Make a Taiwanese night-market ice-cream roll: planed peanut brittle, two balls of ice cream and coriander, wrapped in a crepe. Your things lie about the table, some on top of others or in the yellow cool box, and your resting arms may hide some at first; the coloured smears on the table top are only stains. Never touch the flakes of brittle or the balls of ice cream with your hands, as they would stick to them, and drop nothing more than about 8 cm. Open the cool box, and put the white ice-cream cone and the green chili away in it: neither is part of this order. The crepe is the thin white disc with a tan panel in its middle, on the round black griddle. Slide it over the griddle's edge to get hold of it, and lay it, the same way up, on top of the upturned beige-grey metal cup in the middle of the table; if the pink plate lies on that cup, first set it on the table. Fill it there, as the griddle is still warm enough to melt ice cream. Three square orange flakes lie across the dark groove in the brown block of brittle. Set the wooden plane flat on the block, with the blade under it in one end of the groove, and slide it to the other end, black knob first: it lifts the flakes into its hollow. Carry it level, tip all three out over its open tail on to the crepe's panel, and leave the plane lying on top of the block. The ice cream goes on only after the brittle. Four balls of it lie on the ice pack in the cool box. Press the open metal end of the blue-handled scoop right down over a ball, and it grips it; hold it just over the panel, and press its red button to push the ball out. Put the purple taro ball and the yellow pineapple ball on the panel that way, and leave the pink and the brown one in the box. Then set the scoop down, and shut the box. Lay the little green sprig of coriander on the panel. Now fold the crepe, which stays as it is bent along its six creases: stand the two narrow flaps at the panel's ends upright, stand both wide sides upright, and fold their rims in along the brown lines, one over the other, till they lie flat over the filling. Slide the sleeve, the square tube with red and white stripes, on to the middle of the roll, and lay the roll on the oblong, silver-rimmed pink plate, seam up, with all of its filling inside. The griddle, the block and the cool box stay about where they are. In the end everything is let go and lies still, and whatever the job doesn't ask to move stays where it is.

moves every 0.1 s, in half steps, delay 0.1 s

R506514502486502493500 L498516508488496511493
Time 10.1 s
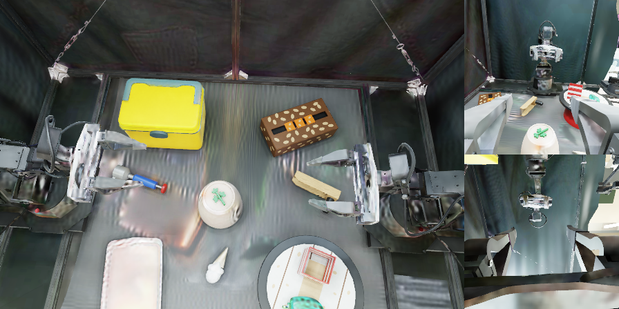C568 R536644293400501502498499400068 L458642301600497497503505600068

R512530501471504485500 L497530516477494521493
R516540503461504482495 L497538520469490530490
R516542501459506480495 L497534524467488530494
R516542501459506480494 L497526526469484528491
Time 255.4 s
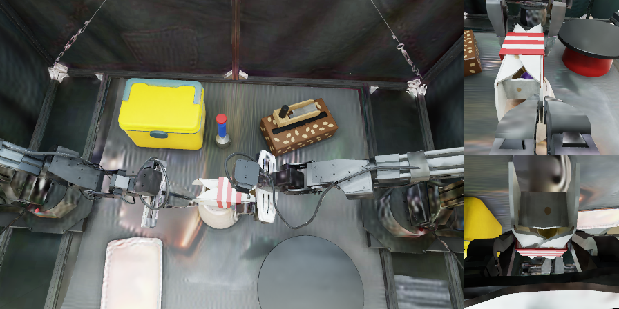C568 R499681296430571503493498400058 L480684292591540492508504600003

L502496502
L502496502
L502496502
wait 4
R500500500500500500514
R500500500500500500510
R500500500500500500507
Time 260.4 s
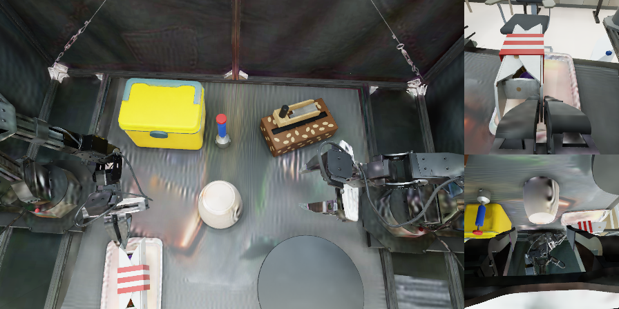C568 R536663295427569503494498400066 L433702266512541410599500512003

R500518500 L481518489498512504498
R500518500 L481518489498510504498
R500518500 L479518489498510504498
R500512500 L483514489498508504498
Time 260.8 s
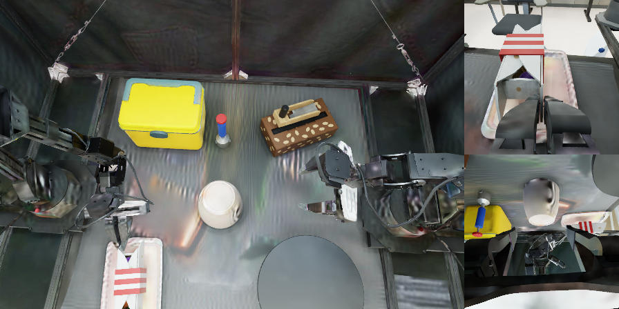C568 R536664295428570503494498400066 L431704265506541409600500506003

R502510500 L486510491
R502508500 L488506491
R502508500 L490504492
R500508500 L490504492
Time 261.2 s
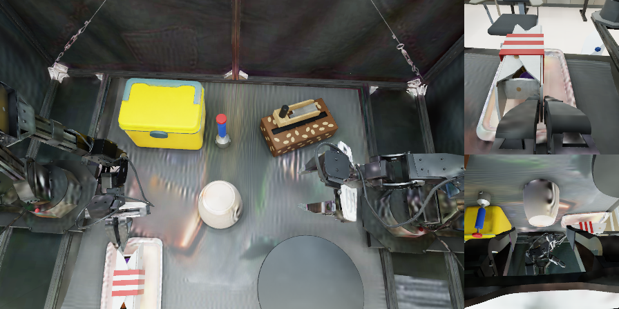C568 R536665295428570503494498400066 L431705265504541409600500504003

R500508500 L490504492
R500508500 L488504493
R500508500 L488504493
R500508500 L490504492
R502506500 L490504494
R500506500 L490504494
R500506500 L492502494
R500506500 L492502494
R500506500 L492502494
R500506500 L492502494
R500506500 L492502494
R500506500 L492502494
R500506500 L492502496
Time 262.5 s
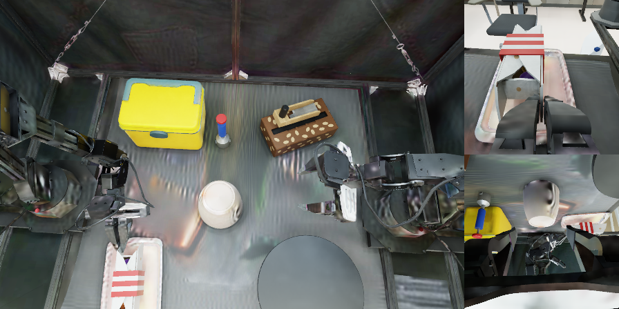C568 R536665295429570503494498400066 L430705265503541409600501504003

R500506500 L494502498
R500506500 L494502498
R500506500 L494502498
R500506500 L494502498
R500506500 L494500498
R500506500 L494500498
R500506500 L496500498
R500506500 L496500498
R500506500 L496500498
R500506500 L496500498
R500506500
R500506500 L498510500
R500506500 L498520500
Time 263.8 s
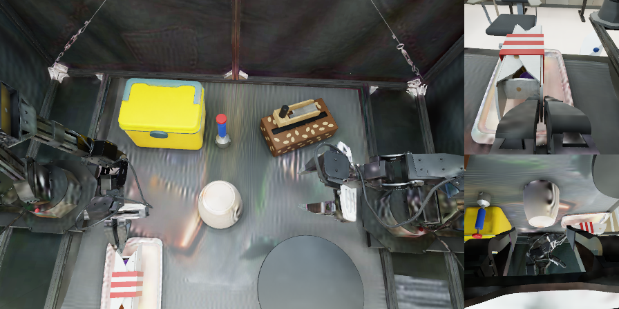C568 R536665295429570503494498400066 L430706264503541409600501503003

R500506500 L498528500
R500506500 L498530500
R500506500 L498530500
R500506500 L498528500
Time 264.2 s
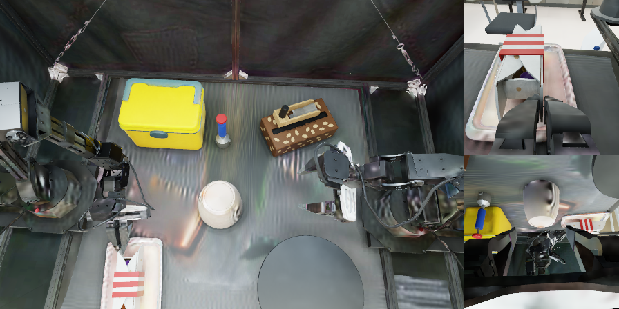C568 R536665295429570503494498400066 L430710264503541409600501503003

R500506500 L500518502
R500506500 L500508502
R500506500 L502502502500500498518
R500506500 L502502502500500498518
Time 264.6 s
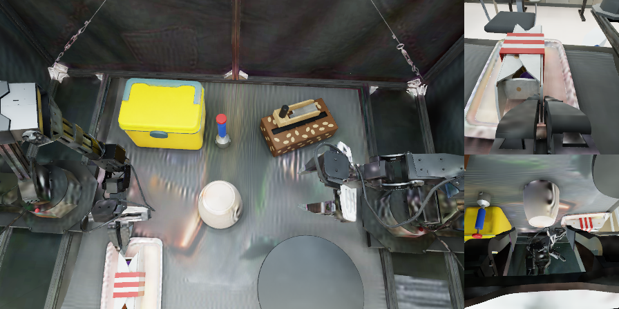C568 R536665295429570503494498400066 L429713264503540409600502504004

R500506500 L502502502500500500513
R500506500
R500506500
R500506500
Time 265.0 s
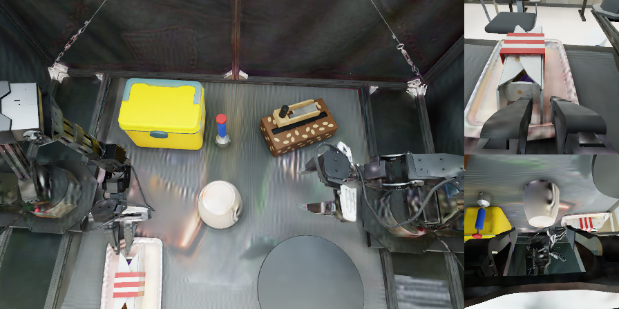C568 R536665295429570503494498400066 L429713264503540408600501504019

R500506500
R500506500
R500506500
R500506500 L501498514516500499500
R500506500 L501496524532500500500
R500506500 L501478528540500498500
R500506500 L499462524540502498500
R500506500 L495438518536502496507
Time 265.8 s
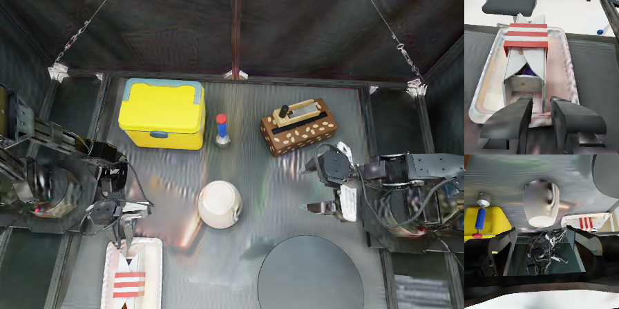C568 R536665295429570503494498400066 L430711268502555417600503505019

R500506500 L497422516534504496507
R500506500 L501404516536504496532
R500506500 L505392516538504494529
R500506500 L506424510524504493517
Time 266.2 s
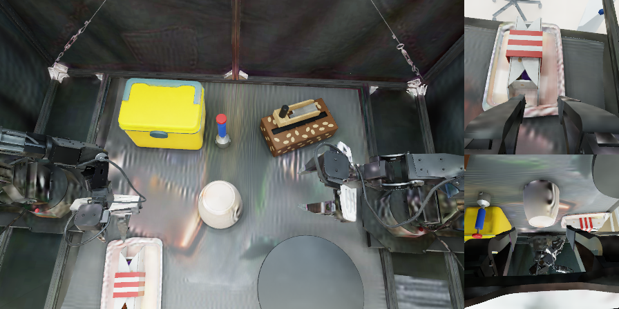C568 R536665295429570503494498400066 L428697271501571430600505506044

R500506500 L508462506512504491500
R500506500 L510488504
R500506500 L512492501
R500506500 L514492499
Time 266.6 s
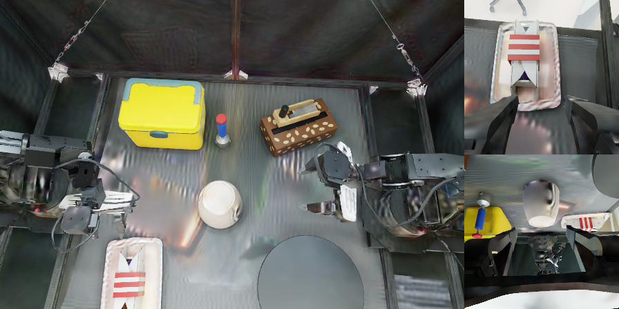C568 R536665295429570503494498400066 L427691272500577436600503504053

R500506500 L514492499
R500506500 L514492499
R500506500 L512492499
R500506500 L512492499
R500506500 L512492499
R500506500 L512492499
R500506500 L512492499
R500506500 L510494500
R500506500 L508496500
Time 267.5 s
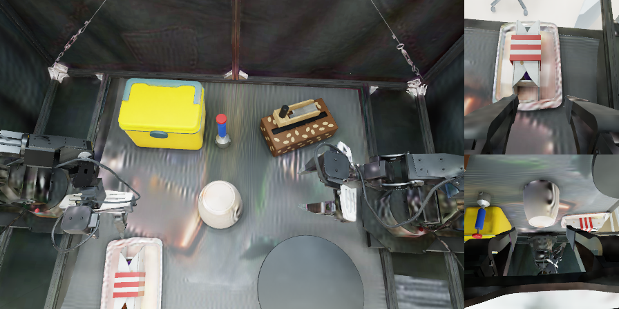C568 R536665295429570503494498400066 L428691272501577436600502504053

R500506500 L506498498
R500506500
hold
hold
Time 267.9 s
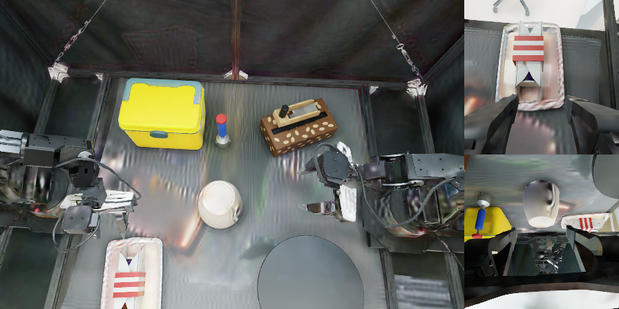C568 R536665295429570503494498400066 L429690272502577436600501504053

hold
hold
hold
hold
hold
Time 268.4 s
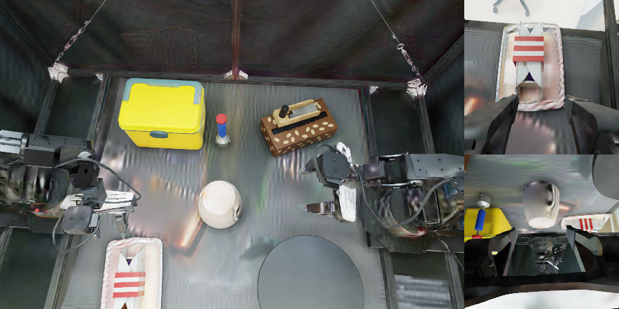C568 R536666295429570503494498400066 L429690272502577436600501504053

hold
hold
hold
hold
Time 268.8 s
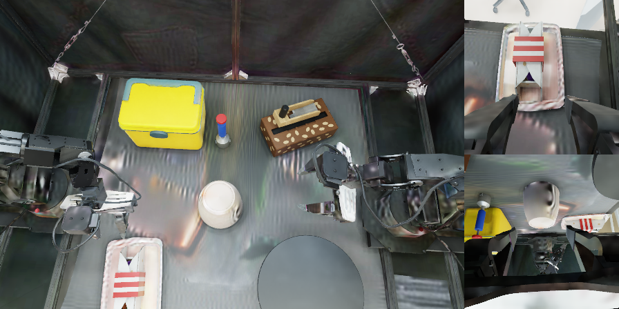C568 R536666295429570503494498400066 L429690272502577436600501504053

hold
hold
hold
hold
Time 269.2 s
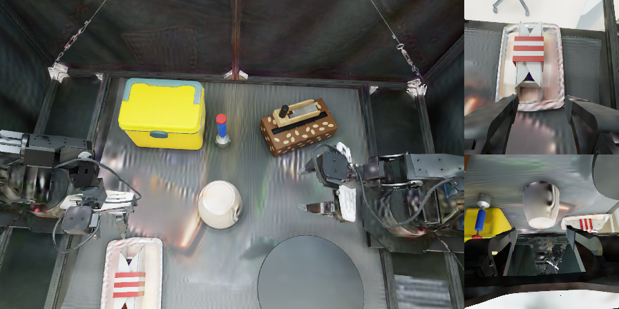C568 R536666295429571503494498400066 L429690272502577436600501504053

done
